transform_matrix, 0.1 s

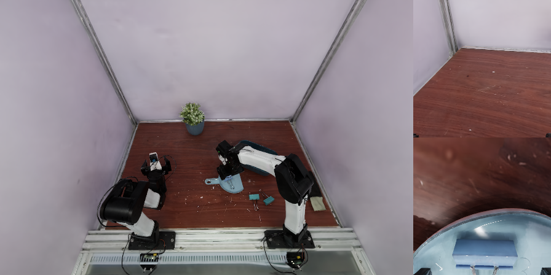R 301 -56 45, 9 6 -99, 39 -92 -3, 74. L 354 333 119, 94 32 -12, 31 -95 -9, 87. Camera -122 53 874, 64 1 -77, -1 -100 -1
right matrix: 0.918 0.387 0.089 0.301 0.382 -0.922 0.065 -0.056 0.107 -0.025 -0.994 0.045; gripper: 0.074
left matrix: 0.142 0.313 0.939 0.354 -0.049 -0.945 0.323 0.333 0.989 -0.092 -0.118 0.119; gripper: 0.087

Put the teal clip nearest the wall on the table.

right matrix: 0.949 0.291 0.124 0.314 0.288 -0.957 0.046 -0.079 0.132 -0.008 -0.991 0.106; gripper: 0.075
left matrix: 0.141 0.314 0.939 0.354 -0.049 -0.945 0.323 0.333 0.989 -0.092 -0.118 0.119
